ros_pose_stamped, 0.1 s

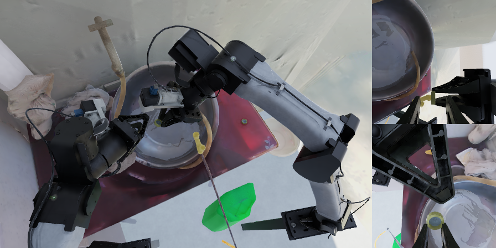R 295 108 247, -13 67 -73, 98 18 -1, 18. L 290 161 268, 67 -60 -43, 10 -50 86, 35. Camera 36 98 771, 42 -7 -91, -17 -98 0
right_pose: {position: {x: 0.2950, y: 0.1080, z: 0.2474}, orientation: {x: -0.598, y: -0.711, z: -0.232, w: 0.288}}
right_gripper: {position: 0.0183}
left_pose: {position: {x: 0.2897, y: 0.1606, z: 0.2682}, orientation: {x: 0.815, y: 0.223, z: 0.290, w: 0.450}}
left_gripper: {position: 0.0346}

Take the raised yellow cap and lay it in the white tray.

right_pose: {position: {x: 0.2969, y: 0.1083, z: 0.2455}, orientation: {x: -0.601, y: -0.710, z: -0.231, w: 0.286}}
right_gripper: {position: 0.0153}
left_pose: {position: {x: 0.2897, y: 0.1607, z: 0.2683}, orientation: {x: 0.815, y: 0.222, z: 0.290, w: 0.451}}
left_gripper: {position: 0.0339}
